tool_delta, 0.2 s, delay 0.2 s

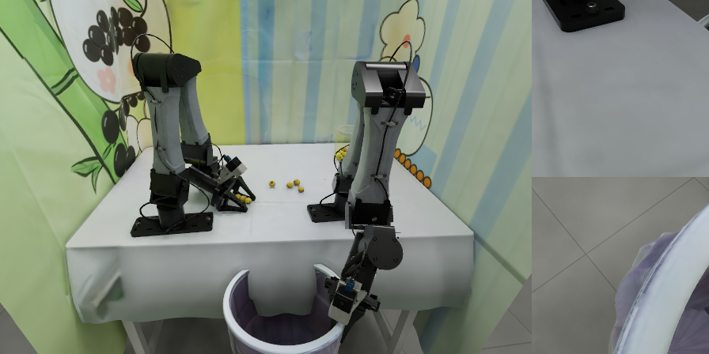R 133 508 304, -39 71 -58, -85 -3 53, 18. L -54 445 643, 87 35 -34, -36 -1 -93, 57. Camera 457, 0 49 87, 100 0 0

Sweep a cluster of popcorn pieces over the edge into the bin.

R504507497497502499482 L515529541466500512499
